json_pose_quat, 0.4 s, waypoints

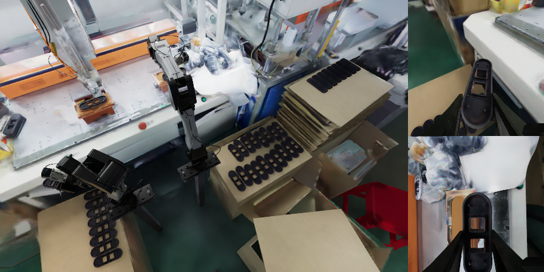R 444 -284 462, 28 -43 -86, -95 1 -32, 47. L 215 415 297, 40 74 -54, 87 -49 -2, 50. Camera -392 20 1184, 47 -28 -84, -51 -86 0
{"right": {"position": [0.444, -0.284, 0.462], "rotation": [0.042, 0.652, -0.710, 0.263], "gripper": 0.047}, "left": {"position": [0.215, 0.415, 0.297], "rotation": [0.249, -0.758, -0.441, -0.411], "gripper": 0.050}}

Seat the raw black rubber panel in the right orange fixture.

{"right": {"position": [0.479, -0.282, 0.456], "rotation": [0.030, 0.651, -0.708, 0.274], "gripper": 0.043}, "left": {"position": [0.208, 0.432, 0.248], "rotation": [0.265, -0.737, -0.483, -0.392], "gripper": 0.045}}
